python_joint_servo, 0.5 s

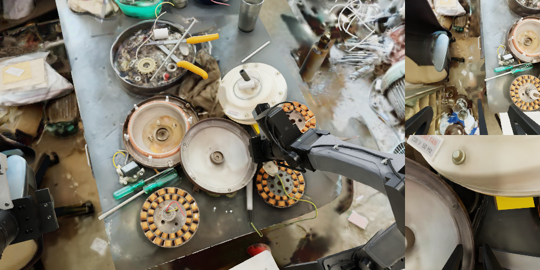R joints 23 100 55 -17 1 26, 359 -153 40, 42 18 -89, -2 -98 -21, 25. L joints 11 76 100 -83 6 12, 277 353 330, 51 2 -86, -2 -100 -4, 92. Camera 77 84 924, 37 -11 -92, -28 -96 0
right.servo_j([0.405, 1.747, 0.955, -0.292, 0.010, 0.457])
right.gripper.move(0.025)
left.servo_j([0.198, 1.319, 1.739, -1.452, 0.097, 0.210])
left.gripper.move(0.092)

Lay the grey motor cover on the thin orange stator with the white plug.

right.servo_j([0.405, 1.758, 0.955, -0.277, 0.010, 0.457])
right.gripper.move(0.021)
